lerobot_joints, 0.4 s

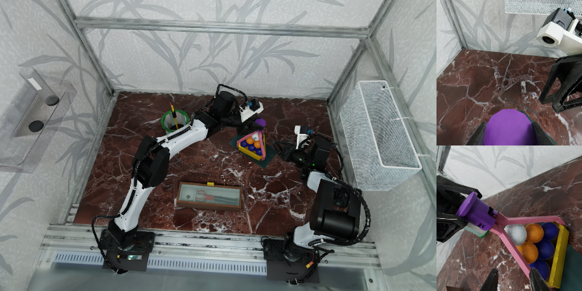R joints -13 89 34 28 -55 22, 380 -251 142, 68 68 -26, 37 -63 -68, 27. L joints -38 133 114 -6 37 17, 437 -173 196, 18 -92 -35, -98 -19 0, 42. Camera -139 -43 972, 51 3 -86, 6 -100 0
{"right_j1.pos": -12.6, "right_j2.pos": 88.6, "right_j3.pos": 34.2, "right_j4.pos": 28.1, "right_j5.pos": -54.8, "right_j6.pos": 22.4, "right_grip.pos": 30, "left_j1.pos": -38.2, "left_j2.pos": 133.3, "left_j3.pos": 113.5, "left_j4.pos": -6.3, "left_j5.pos": 37.3, "left_j6.pos": 16.9, "left_grip.pos": 46}

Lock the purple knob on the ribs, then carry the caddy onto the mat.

{"right_j1.pos": -12.6, "right_j2.pos": 88.6, "right_j3.pos": 34.2, "right_j4.pos": 28.0, "right_j5.pos": -54.8, "right_j6.pos": 22.4, "right_grip.pos": 31, "left_j1.pos": -38.1, "left_j2.pos": 134.3, "left_j3.pos": 113.3, "left_j4.pos": -8.2, "left_j5.pos": 37.9, "left_j6.pos": 17.6, "left_grip.pos": 0}
